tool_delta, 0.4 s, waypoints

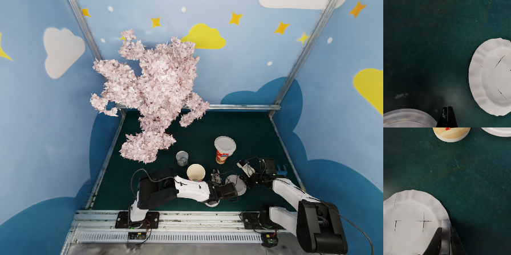R 294 859 346, -44 81 40, 75 8 66, 9. L 162 865 278, 32 84 43, 94 -33 -5, 0. Camera 888, 1 77 64, 100 -1 0

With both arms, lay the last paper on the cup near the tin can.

R544509491498517491496 L521526474490506492500
